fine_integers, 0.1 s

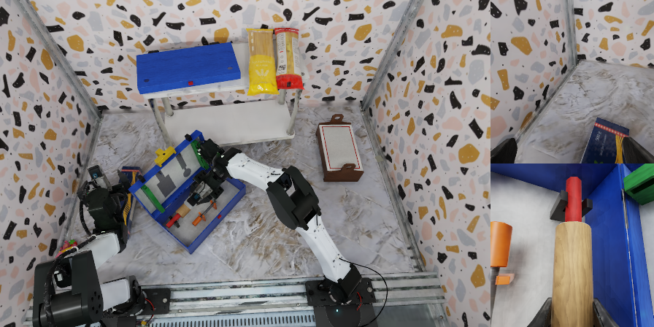R 314 138 39, -25 64 -72, 61 68 40, 34. L 349 412 143, 89 41 -21, 40 -91 -7, 95. Camera -121 -12 949, 53 -3 -85, -5 -100 0
31431,13750,3879,-7408,-24416,-8057,3390,34878,41194,14328,-21951,-3955,-17397,9500

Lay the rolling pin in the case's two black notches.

31237,13744,3579,-7423,-24317,-8070,0,34878,41185,14336,-21926,-3958,-17423,9500
